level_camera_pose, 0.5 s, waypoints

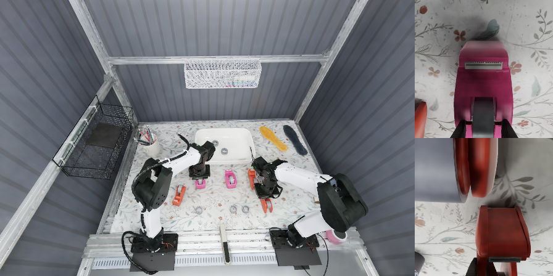R 265 847 306, 1 99 -13, 100 0 9, 9. L -50 827 401, 0 100 -1, 100 0 5, 33. Camera 886, -1 77 63, 100 1 0
R566712326501599487600500509009 L487707350500600499600500505033

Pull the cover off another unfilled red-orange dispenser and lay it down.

R567706326501599487599500510000 L488694350503600499600497497034
